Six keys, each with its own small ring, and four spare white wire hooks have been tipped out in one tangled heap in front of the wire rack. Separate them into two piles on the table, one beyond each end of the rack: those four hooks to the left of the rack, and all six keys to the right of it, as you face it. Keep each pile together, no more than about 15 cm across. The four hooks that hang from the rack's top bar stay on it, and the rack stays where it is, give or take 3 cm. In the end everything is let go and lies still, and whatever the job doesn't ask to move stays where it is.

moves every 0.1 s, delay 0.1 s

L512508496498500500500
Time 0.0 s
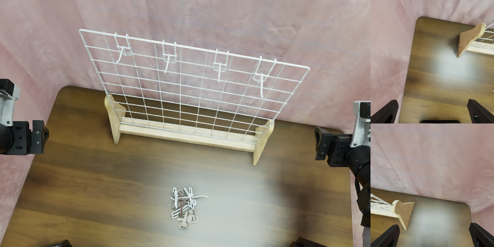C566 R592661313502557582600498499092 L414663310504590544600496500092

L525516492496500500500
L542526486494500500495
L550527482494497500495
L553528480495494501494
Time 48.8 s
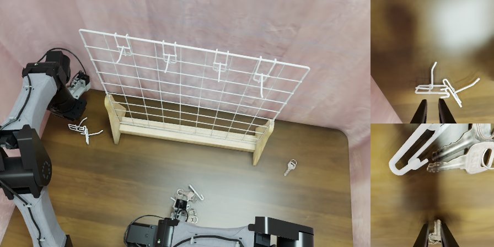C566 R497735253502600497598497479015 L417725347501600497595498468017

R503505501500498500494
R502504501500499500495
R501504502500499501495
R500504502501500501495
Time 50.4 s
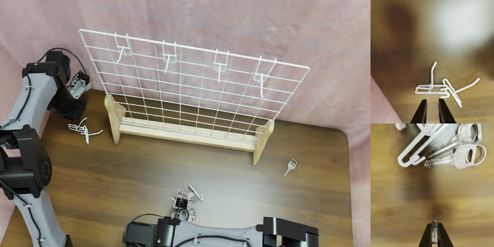C566 R497728253502600497598497480009 L417725347501600497595498468017

R500496502
R501501501
R500502501
hold
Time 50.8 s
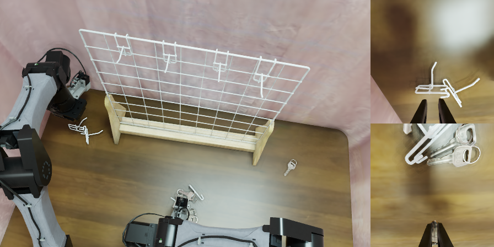C566 R498727253503600498598497480009 L417725347501600497595498468017

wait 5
R515502508499502500500 L503500489500497500500
R530502515499503500500 L505500477500494500500
R553503525499506500500 L509499461500490500500
R564500529500506502500 L512497456502486500500
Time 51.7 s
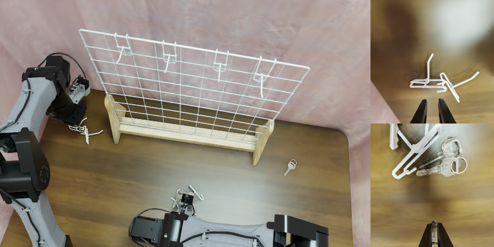C566 R509728259505600497596494474009 L418725336502600494596497474017

R567500531500506503500 L516497452503484500500
R567502532500505503500 L519499452504483500500
R567504532500505503500 L522500453504482500500
R568505531500504502500 L526501454503481500500
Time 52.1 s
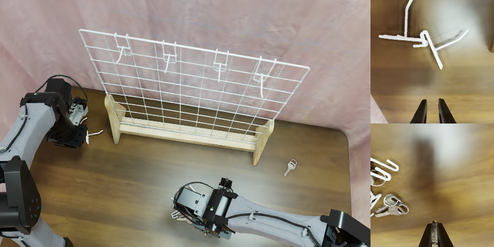C566 R530727270503600497593496463009 L422723319501600495599498486017

R568505530500502502500 L533501458503480500500
R568505529500501501500 L538501460502479500500
R570507528500499500500 L544502465501478500506
R571507526499498500500 L548502469501477499506
